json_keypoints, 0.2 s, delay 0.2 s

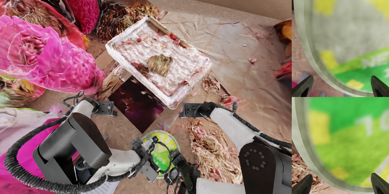R -279 -179 244, 9 6 -99, 76 65 10, 94. L -229 30 247, -2 -4 -100, -77 -64 5, 94. Camera -82 1 896, 27 2 -96, 3 -100 -2
{"right": {"points": [-289.7, -186.1, 363.7, -322.3, -216.0, 238.4, -236.0, -142.5, 250.3]}, "left": {"points": [-225.7, 35.5, 367.1, -272.4, -6.2, 249.9, -184.8, 66.5, 244.5]}}

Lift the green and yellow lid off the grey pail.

{"right": {"points": [-292.3, -189.8, 358.9, -328.5, -217.7, 234.1, -241.1, -145.3, 244.6]}, "left": {"points": [-225.4, 35.0, 361.7, -274.2, -9.9, 246.6, -186.7, 62.6, 237.7]}}
